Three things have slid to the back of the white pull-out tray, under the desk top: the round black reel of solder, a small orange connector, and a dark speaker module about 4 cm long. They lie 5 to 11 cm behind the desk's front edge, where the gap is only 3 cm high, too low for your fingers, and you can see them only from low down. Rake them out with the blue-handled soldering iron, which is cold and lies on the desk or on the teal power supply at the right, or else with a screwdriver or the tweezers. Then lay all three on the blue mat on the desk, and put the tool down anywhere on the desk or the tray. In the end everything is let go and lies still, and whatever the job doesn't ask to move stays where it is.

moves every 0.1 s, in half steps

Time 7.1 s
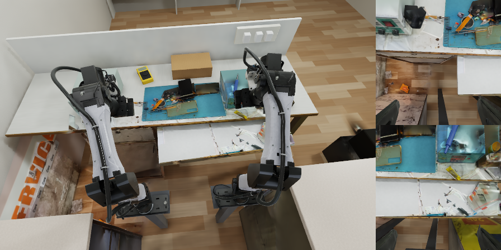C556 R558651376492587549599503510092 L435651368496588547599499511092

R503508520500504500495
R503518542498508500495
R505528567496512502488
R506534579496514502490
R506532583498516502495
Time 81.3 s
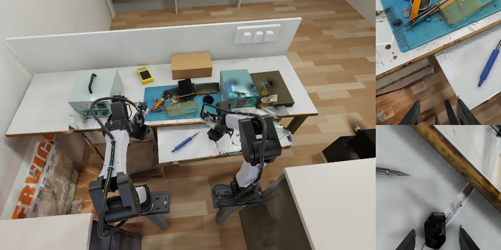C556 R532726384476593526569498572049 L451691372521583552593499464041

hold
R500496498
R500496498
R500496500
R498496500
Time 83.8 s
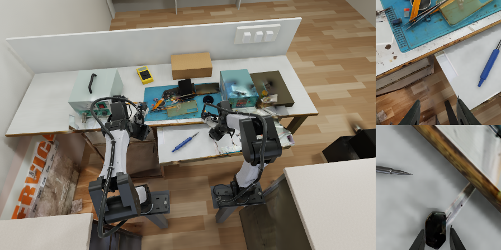C556 R532725384473593526568499573018 L451691372521583552593499464041

R500500500500500498473
R502502500498502498492
hold
hold
hold
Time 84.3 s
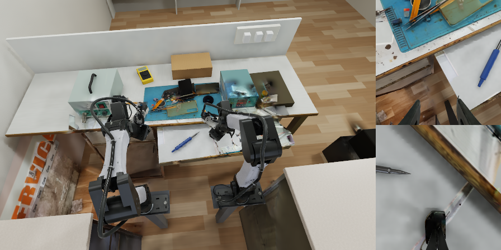C556 R532725384474593526568498573000 L451691372521583552593499464041

R500474498
R500448496
R498402504
R495368514512500503500
R495376538512514503500
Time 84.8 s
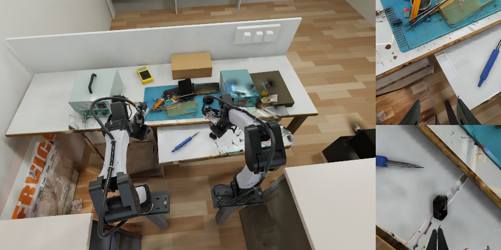C556 R533711382475594523569501572000 L451691372521583552593499464041

R496398556510528503500
R499444568504540502500
R499478570498548502500
R499508568492552501500
R501516568490554501500
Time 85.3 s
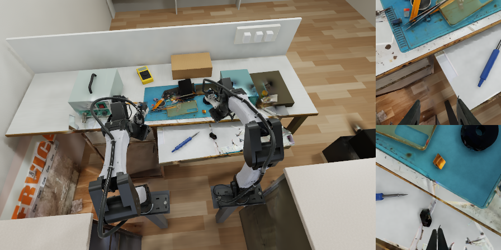C556 R533699396481593532585499553000 L451691372521583552593499464041

R501512572492554501500
R501510574494554502500
R501512572494556502500
R501516570494554502500
R501516548496540500500
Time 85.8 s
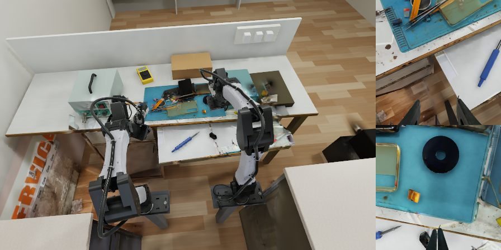C556 R533699410490593535597501523000 L451691372521583552593499464041

R501528538496532500500
R500536532496526500500
R498542534496524500500
R496540530496518498500
R494532526500512498500
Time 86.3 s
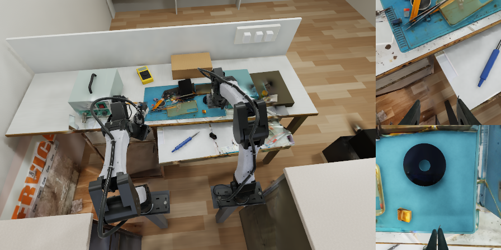C556 R534704414496594533600502508000 L451691372521583552593499464041

R495528520502506498500
R495530514
R495536508
R496546502
R496552498492500497500
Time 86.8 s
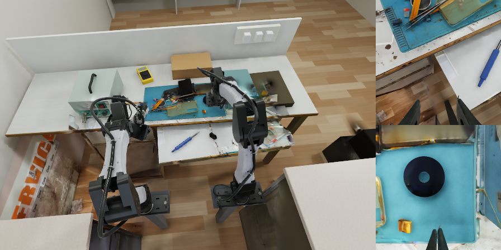C556 R533705418496593537600502506000 L451691372521583552593499464041

R496550494490500497500
R497544492492500497500
R496538494494500498500
R496536494494500498500
R496532494494500498500
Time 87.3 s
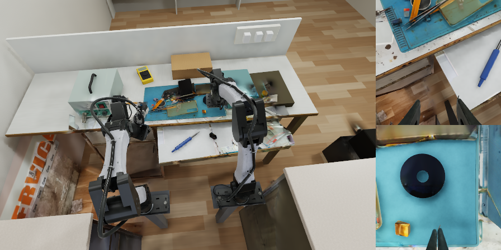C556 R533707417496593536600502505000 L451691372521583552593499464041

R496532494494500498500
R498530494494500498500
R500520496
R500508498
hold
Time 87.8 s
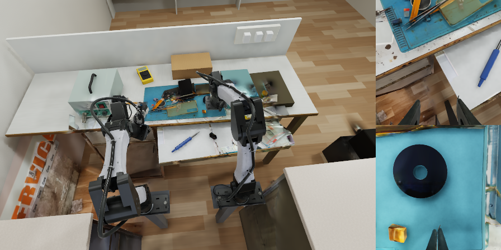C556 R533711417497594534600501505000 L451691372521583552593499464041

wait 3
R500470496500498500514
R501442492500496500505
R498434470502480500506
R493428463512464503500
R492438441514450503513
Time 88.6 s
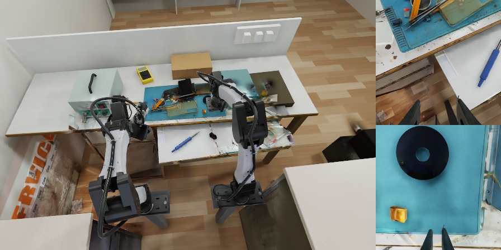C556 R534707410497595530599499513011 L451691372521583552593499464041

R491454431512442505509
R489470431510438505513
R489478429510436505509
R489478429510436505513
R491476431512436505509
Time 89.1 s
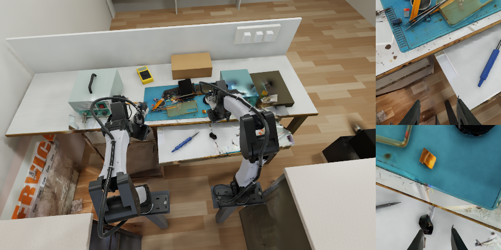C556 R533707394486595528589500546032 L451691372521583552593499464041

R493480433512438505513
R495486433512438507509
R495514456512450507507
R494538477512462507500
R495552486508472507500
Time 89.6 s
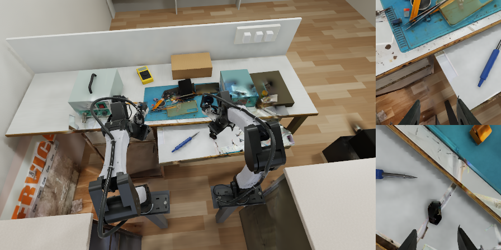C556 R532712385477594526571498570045 L451691372521583552593499464041

R497552490502482504500
R498548496500488504500
R500542498498492504500
R500534496498494506500
R500522498500496506500
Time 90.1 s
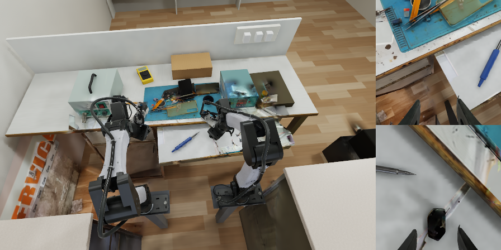C556 R532722384476594526567497574045 L451691372521583552593499464041

R500516498500496506500
R500514500500498506500
R500514500
R500516498
R500516498
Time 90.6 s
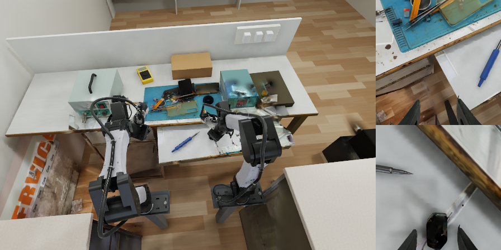C556 R532726384475593526567497574045 L451691372521583552593499464041

R500514498
R500508498
hold
hold
hold
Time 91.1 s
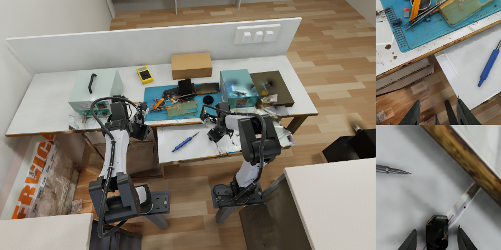C556 R532727384475593526567497574045 L451691372521583552593499464041

R500500498498498504460
R500500498500498504460
R502500500500498502477
R502500500500498500477
R502500500500498500477
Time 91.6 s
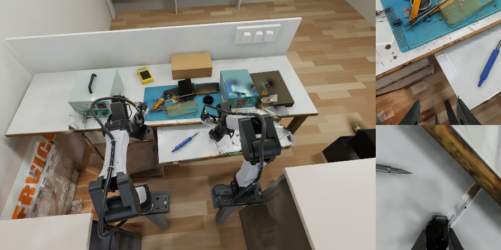C556 R532727384473593526567499574024 L451691372521583552593499464041

R500472498
R500444496
R500398498
R499356518512502501490
R496350556520516501490
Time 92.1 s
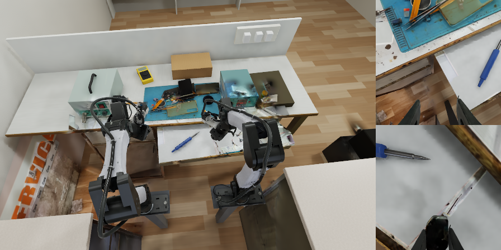C556 R532716379474595518567504575024 L451691372521583552593499464041

R496370578520532501490
R500418582512546501490
R502450580506554500490
R506480579500558500490
R506486577500560498490
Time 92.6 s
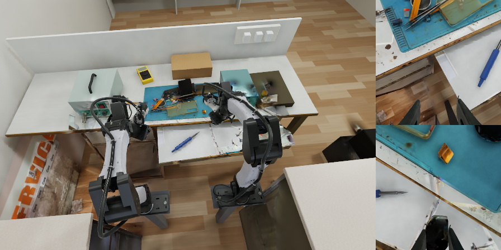C556 R533706394479594528583502555024 L451691372521583552593499464041

R504482581502560498490
R500478584504560498490
R498478584504560498490
R498482580502560498490
R498482556504544498490
